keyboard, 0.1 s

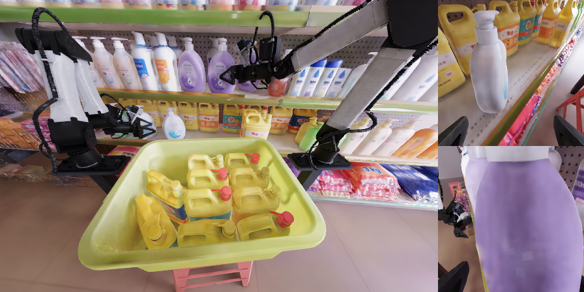R 40 88 644, -86 17 49, 50 3 87, 94. L -372 348 608, 80 29 53, 55 -2 -83, 94. Camera 495, 1 61 79, 100 -2 0

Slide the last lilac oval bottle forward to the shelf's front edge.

R> d11 r2 s5 x1 L> x1
